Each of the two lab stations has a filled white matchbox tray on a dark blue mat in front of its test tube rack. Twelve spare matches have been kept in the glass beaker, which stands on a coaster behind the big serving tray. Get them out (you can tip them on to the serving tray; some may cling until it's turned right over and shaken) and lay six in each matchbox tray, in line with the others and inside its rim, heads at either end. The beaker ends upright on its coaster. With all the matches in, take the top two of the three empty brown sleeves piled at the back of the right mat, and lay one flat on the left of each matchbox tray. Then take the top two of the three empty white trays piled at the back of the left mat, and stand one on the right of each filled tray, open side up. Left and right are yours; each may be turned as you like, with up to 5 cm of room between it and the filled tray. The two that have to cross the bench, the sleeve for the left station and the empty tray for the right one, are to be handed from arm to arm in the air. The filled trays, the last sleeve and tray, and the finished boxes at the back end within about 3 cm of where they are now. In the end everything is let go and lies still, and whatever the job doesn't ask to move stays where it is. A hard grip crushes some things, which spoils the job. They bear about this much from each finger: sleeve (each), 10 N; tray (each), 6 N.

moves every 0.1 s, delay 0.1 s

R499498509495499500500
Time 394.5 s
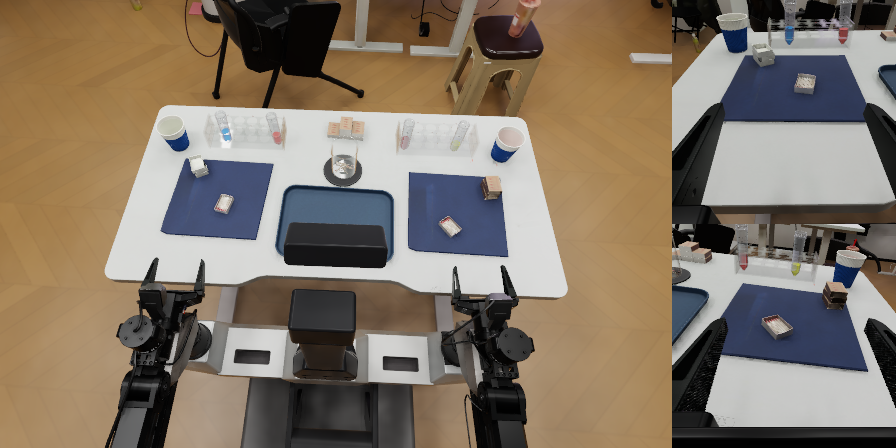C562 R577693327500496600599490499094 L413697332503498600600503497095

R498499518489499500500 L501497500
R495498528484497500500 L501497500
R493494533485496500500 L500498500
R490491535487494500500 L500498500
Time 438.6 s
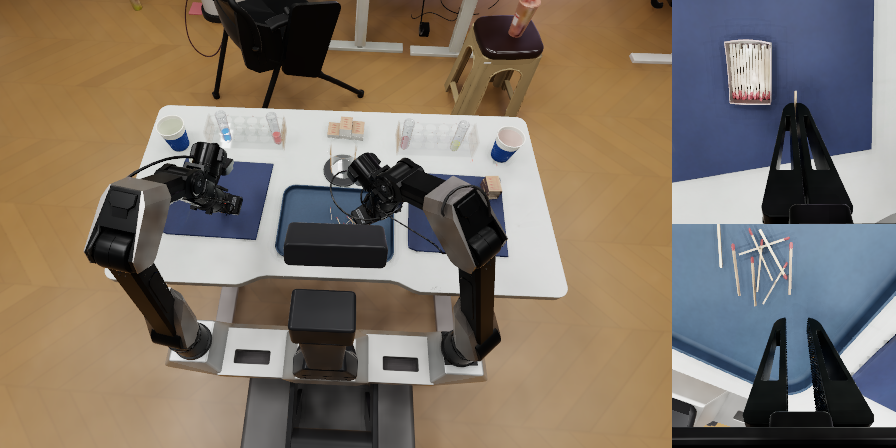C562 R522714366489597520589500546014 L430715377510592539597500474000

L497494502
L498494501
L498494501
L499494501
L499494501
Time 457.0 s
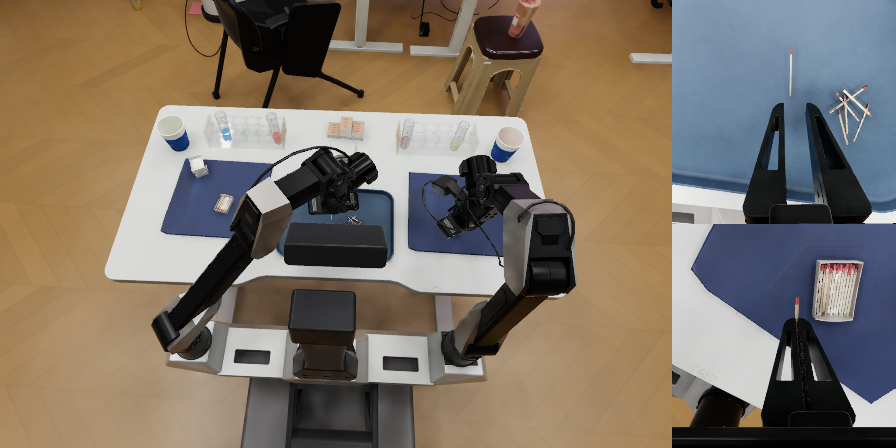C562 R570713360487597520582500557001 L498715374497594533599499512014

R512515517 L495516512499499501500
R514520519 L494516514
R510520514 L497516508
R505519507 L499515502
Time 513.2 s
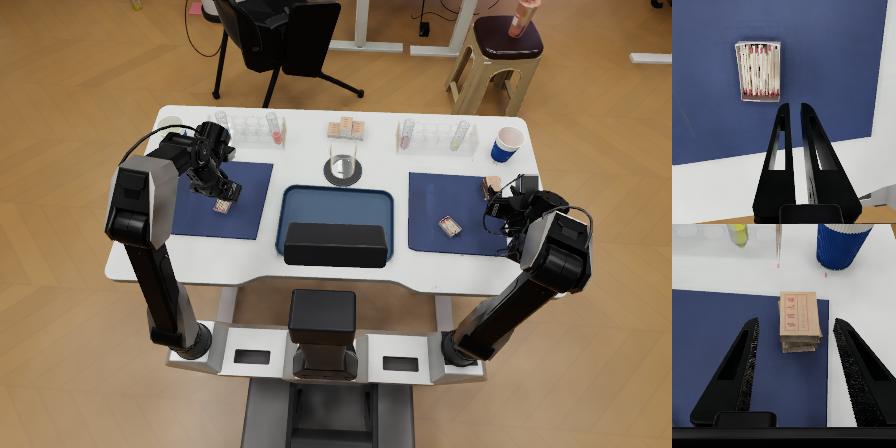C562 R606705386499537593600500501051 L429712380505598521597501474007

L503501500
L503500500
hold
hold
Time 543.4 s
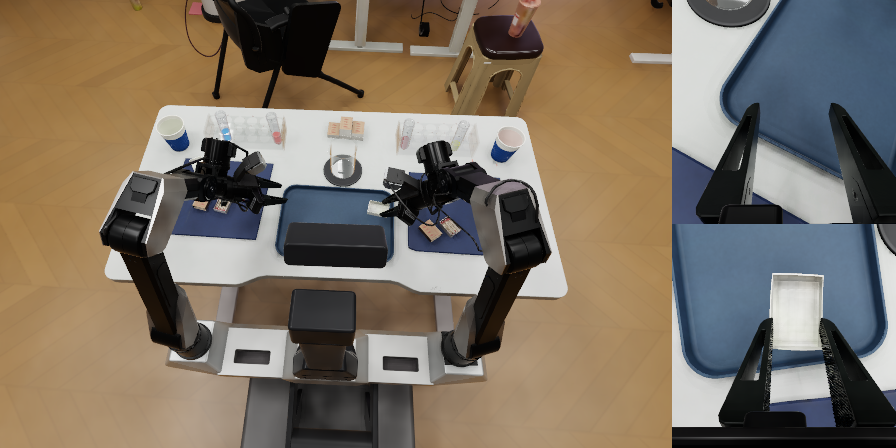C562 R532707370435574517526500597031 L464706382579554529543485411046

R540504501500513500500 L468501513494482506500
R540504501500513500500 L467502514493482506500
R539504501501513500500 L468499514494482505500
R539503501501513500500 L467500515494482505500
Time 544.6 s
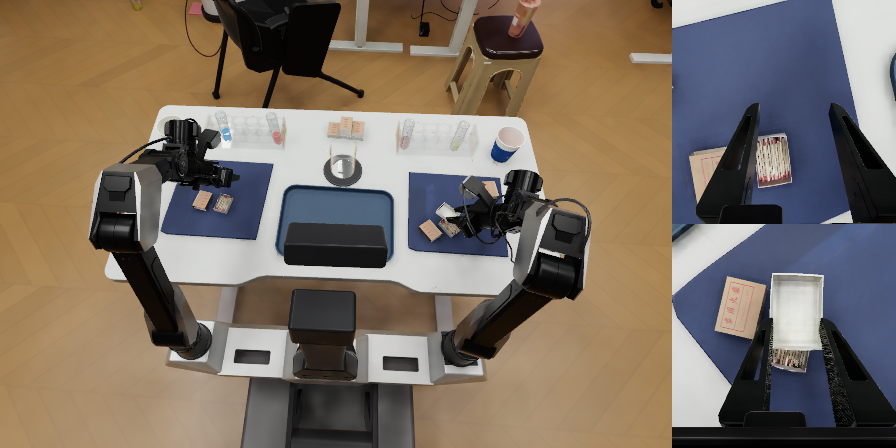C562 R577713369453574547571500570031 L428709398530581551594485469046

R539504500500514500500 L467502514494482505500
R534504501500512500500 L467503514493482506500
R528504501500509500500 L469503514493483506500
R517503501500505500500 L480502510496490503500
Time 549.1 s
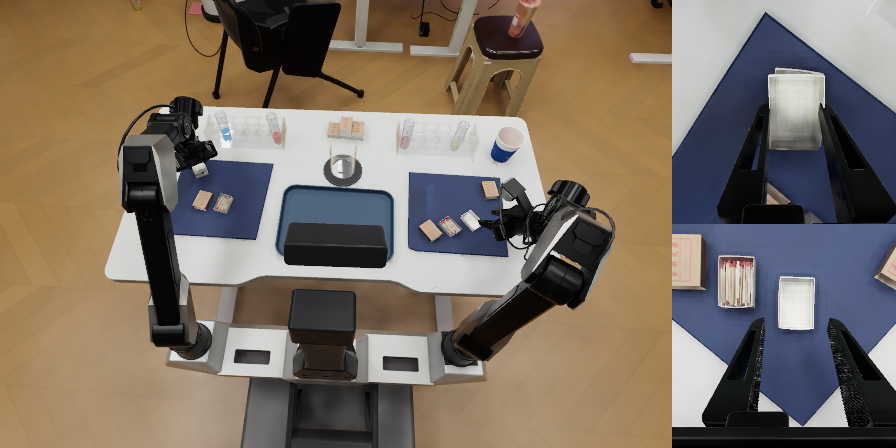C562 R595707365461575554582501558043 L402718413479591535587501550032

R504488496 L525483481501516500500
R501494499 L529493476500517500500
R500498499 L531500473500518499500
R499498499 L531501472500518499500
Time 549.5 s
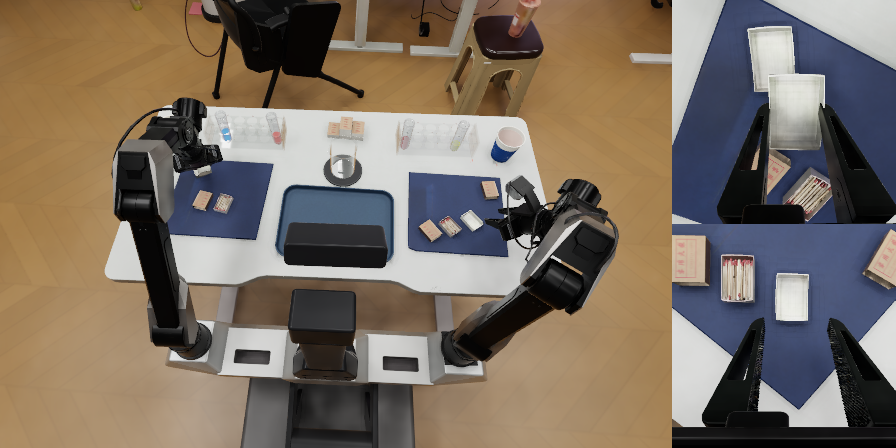C562 R596704364462575555582500557043 L412714405487591540596501529032

R499498499 L530499472500518500500
R499498499 L531499473500518500500
L531500473500518499500
L529500474500518499500
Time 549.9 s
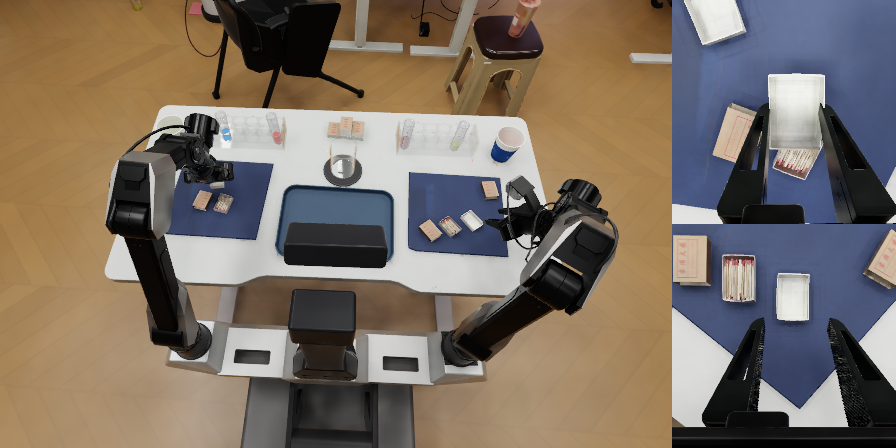C562 R596704364462574555582500557043 L423715395497591541600501505032

L519499483500511499500
L516499486500509499500
L516500487501510500500
L517499485501510500500
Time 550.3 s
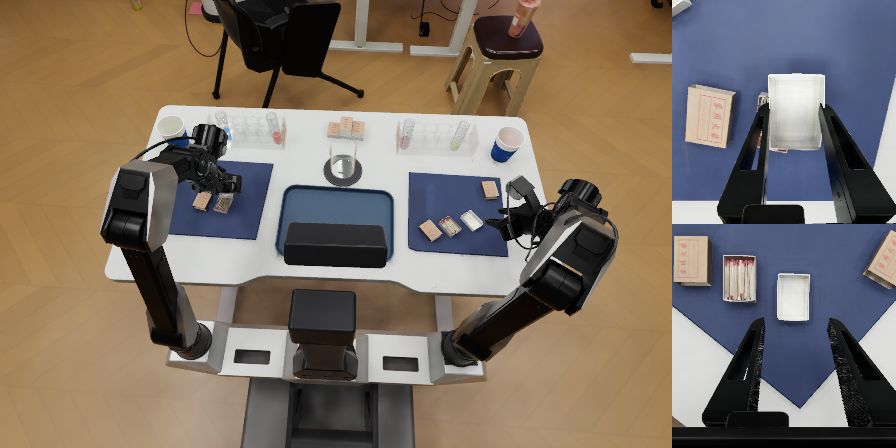C562 R595704364462574555582500557043 L429715388503591541599501490032

L514498488500508499500
L509498493500505499500
L507499494500504500500
L507500494500505500500
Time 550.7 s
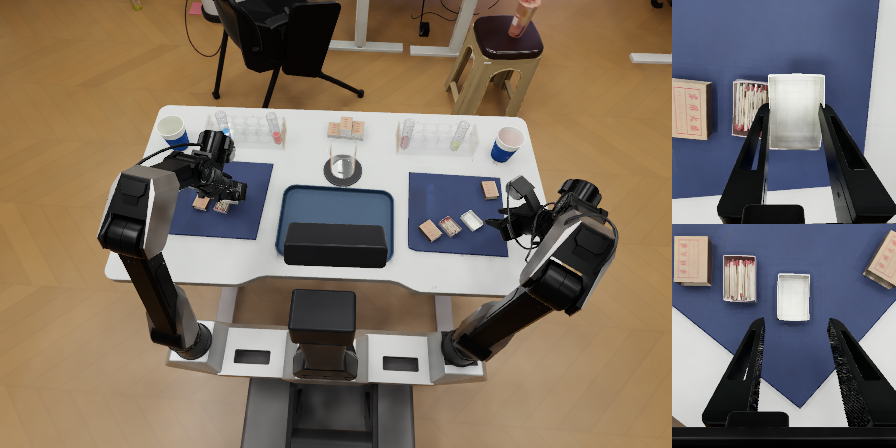C562 R595704364462574555582500557043 L433715385507591540598501482032

L508499494501505499500
L508499494501504499500
L508498493500504499500
L508498494500505500500
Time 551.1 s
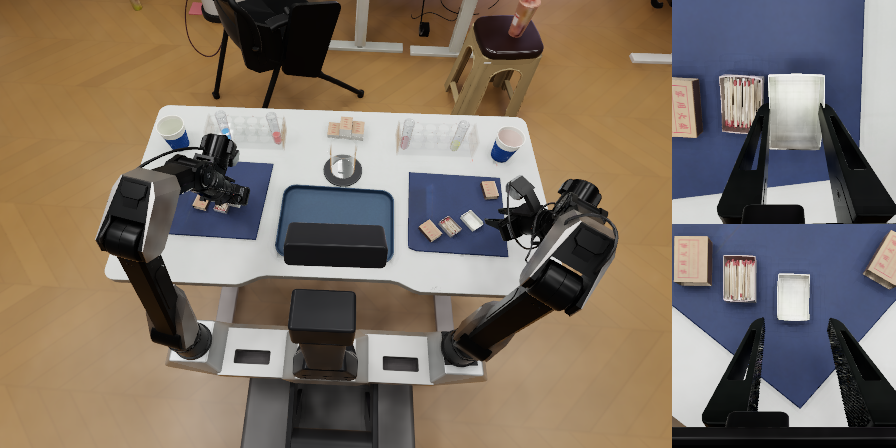C562 R595704364462574555582500557043 L435715383509591540597500478032

L506498496500504500500
L504499497
L502499498
L502499499
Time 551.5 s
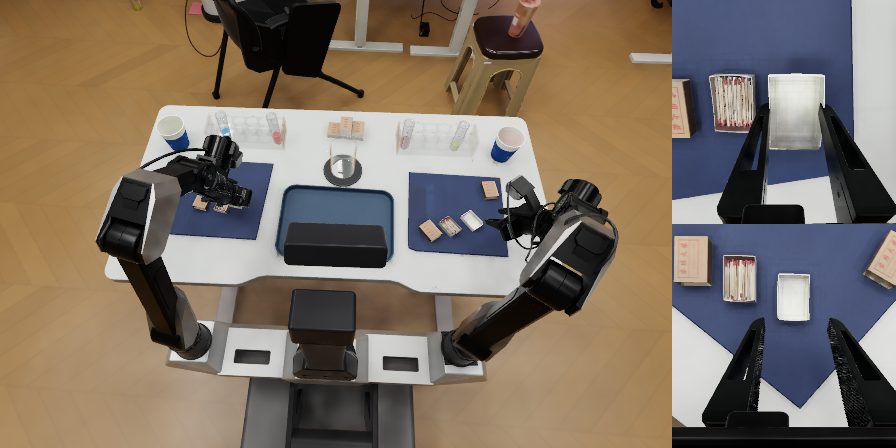C562 R595704364462574555582500557043 L436715382510591540597501475032

L502499499
L502499499
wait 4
L500508500
L500516500
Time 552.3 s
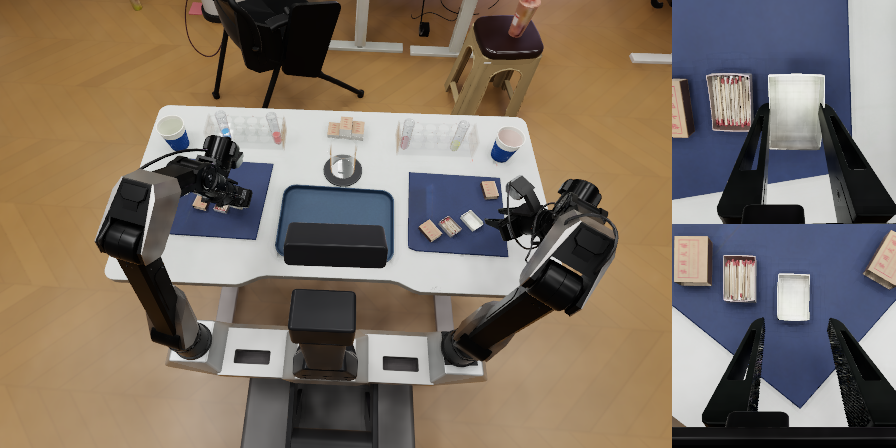C562 R595704364462574555582500557043 L436715382511591541597500474032

L499523499
L499527499
L499522499
L499515499
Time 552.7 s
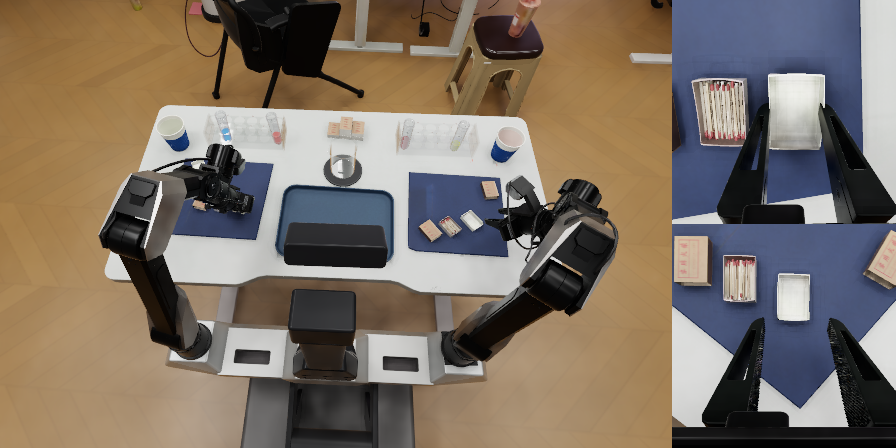C562 R595704364462574555582500557043 L436723382511591540597500474032

L500507500500500500511
L500504500500500500511
L500502500500499500508
hold
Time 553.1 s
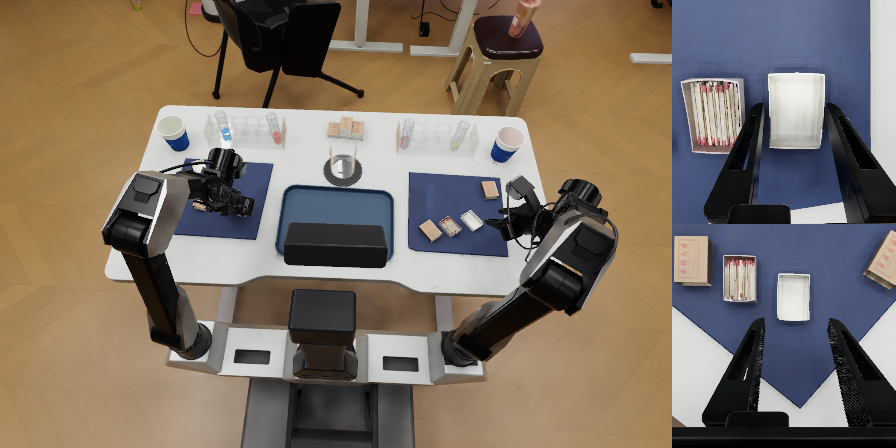C562 R595704364462574555582500557043 L436725382511591541597500474042

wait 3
L499500500
hold
L500493500
L500486500
L500481500
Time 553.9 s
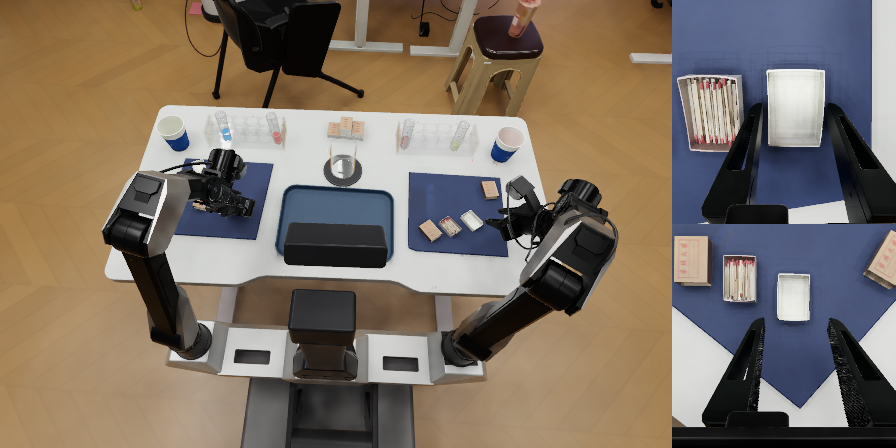C562 R595704364462574555582500557043 L436724380510592538597500474043

L500477502
L499473499
L499469496
L498467493
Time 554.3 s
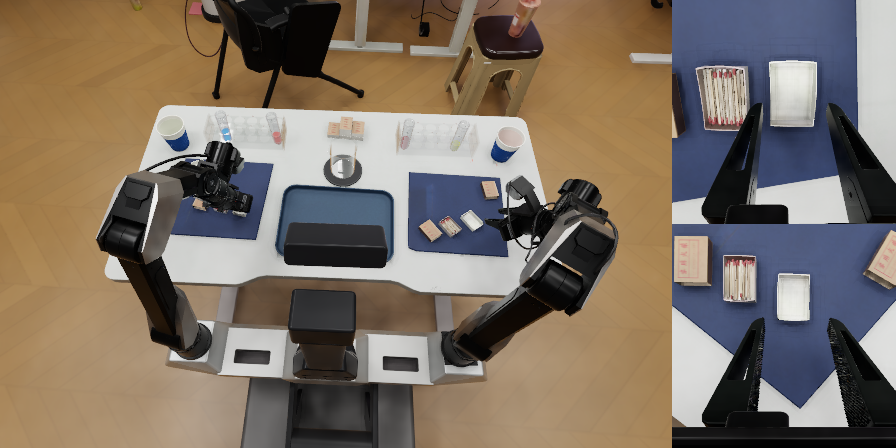C562 R595704364462574555582500557043 L436716380510592539597500474043

L497468490
L497474490
L498478491
L499487495
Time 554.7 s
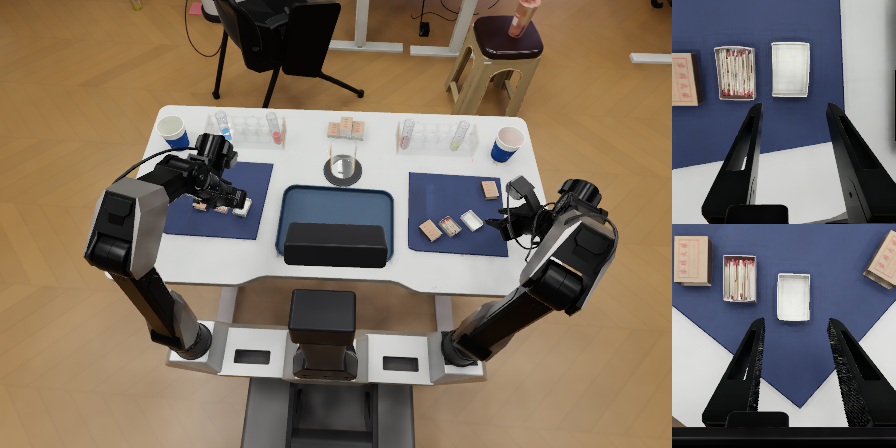C562 R595704364462574555582500557043 L435706376510591539597500474043

L499493499
L500497500
hold
hold
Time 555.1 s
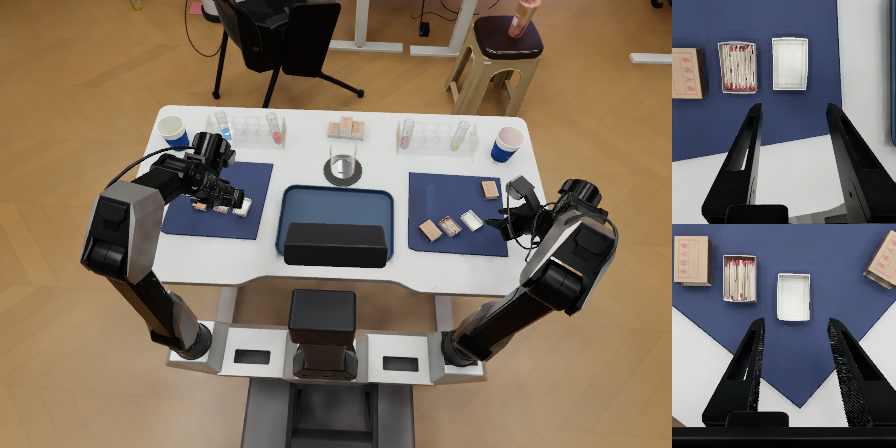C562 R595704364462574555582500557043 L435705375510591540597500474043

hold
hold
hold
hold
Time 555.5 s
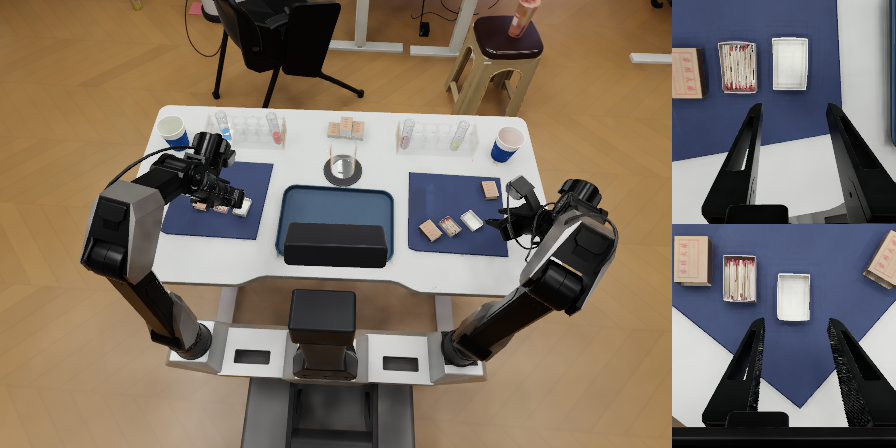C562 R595704364462574555582500557043 L435705375511591540597500474043

hold
hold
hold
hold
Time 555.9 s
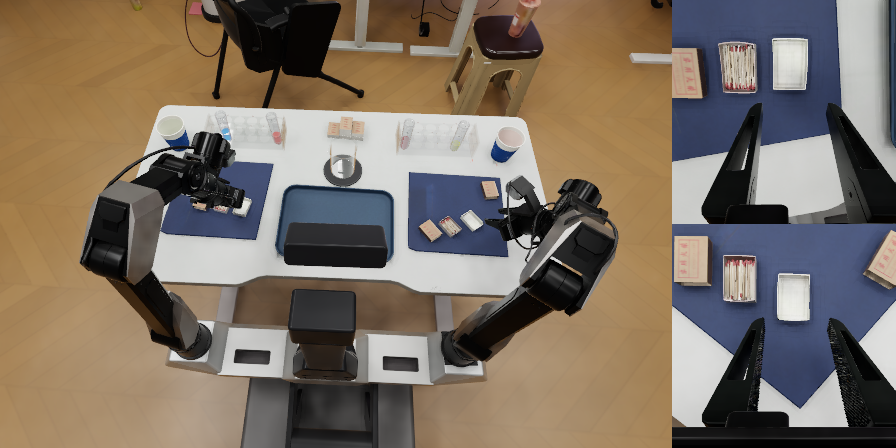C562 R595704364462574555582500557043 L435705375511591540597500474043

hold
hold
hold
hold
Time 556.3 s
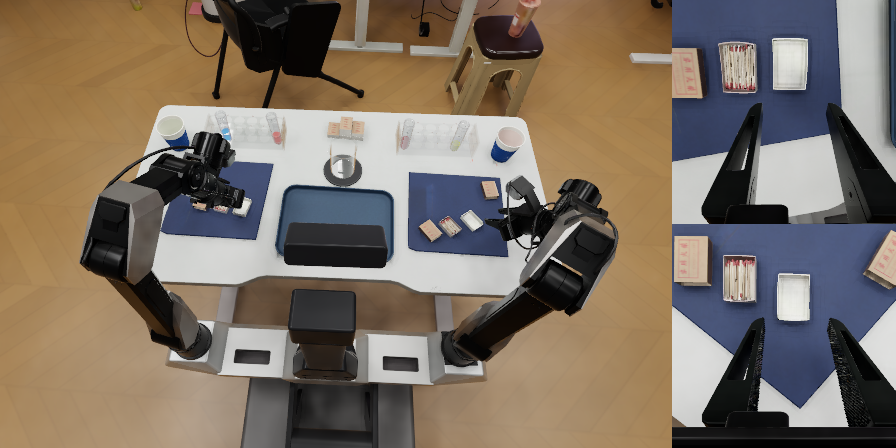C562 R595704364462574555582500557043 L435705375511591540597500474043

done
